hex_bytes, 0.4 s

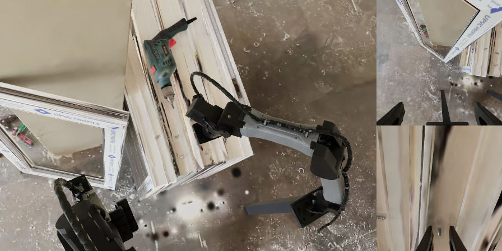R 267 1000 283, -6 99 12, 92 1 39, 22. L -37 698 15, -21 88 42, 89 0 45, 88. Camera 1622, 21 94 29, 98 -22 0

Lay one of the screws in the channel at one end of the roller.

8048068007FE7F7811C398008008008008008000E7
